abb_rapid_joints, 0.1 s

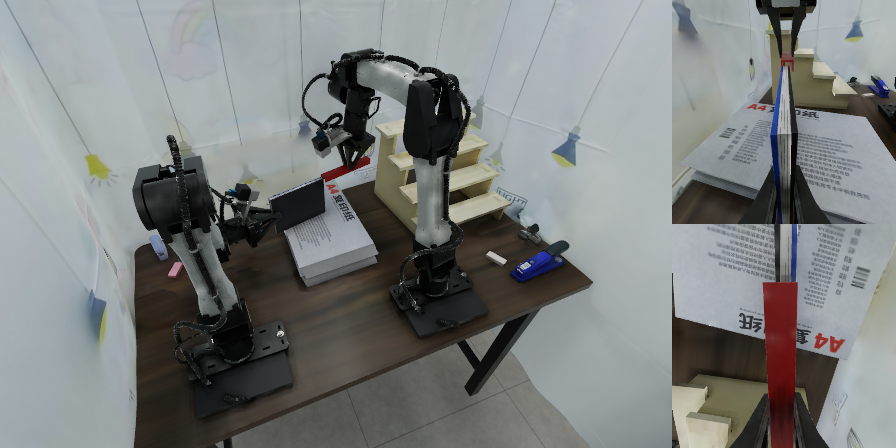R joints 11 106 104 -90 -9 -94, 319 -137 194, -6 15 -99, 96 27 -2, 18. L joints 3 94 16 57 78 19, 262 81 127, 26 -96 -7, -97 -26 1, 12. Camera -376 142 678, 69 -24 -68, -34 -94 -1
T_ROB_R: MoveAbsJ [10.9,105.7,104.5,-90.4,-9.4,-94.2], vmax, fine, tool0;
T_ROB_R: g_MoveTo 17.9;
T_ROB_L: MoveAbsJ [3.4,93.6,16.5,56.9,77.9,19.0], vmax, fine, tool0;
T_ROB_L: g_MoveTo 11.8;

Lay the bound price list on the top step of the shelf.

T_ROB_R: MoveAbsJ [12.6,105.8,104.2,-89.7,-10.2,-91.5], vmax, fine, tool0;
T_ROB_R: g_MoveTo 0.0;
T_ROB_L: g_MoveTo 0.0;
